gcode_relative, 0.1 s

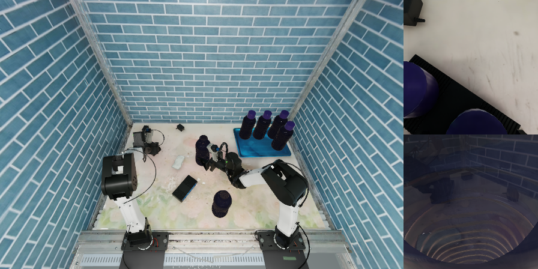R 381 41 132, 62 77 -14, 78 -62 0, 73. L 490 359 54, 69 -4 -72, -6 -100 0, 67. Camera -115 70 882, 65 -2 -76, -1 -100 2

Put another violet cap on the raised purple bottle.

T1 G91 G1 X0.0 Y0.0 Z0.0 A0.0 B0.0 C0.0 S32.7
T2 G91 G1 X0.0 Y0.0 Z0.0 A0.0 B0.0 C0.0 S63.6
